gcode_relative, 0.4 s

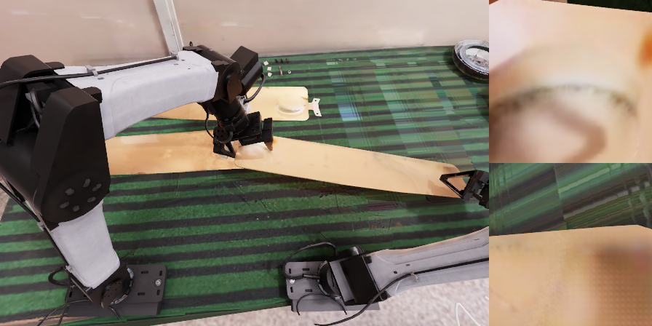R 196 -557 80, 65 22 -73, -14 -91 -40, 95. L 288 -61 95, -11 -36 -93, -2 -93 36, 95. Camera -5 -33 587, 46 -2 -89, -2 -100 1

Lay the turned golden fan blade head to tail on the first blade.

T1 G91 G1 X16.6 Y28.0 Z-1.4 A-0.6 B0.7 C1.7 S94.5
T2 G91 G1 X7.3 Y35.1 Z-1.6 A-0.2 B-1.6 C1.1 S94.6
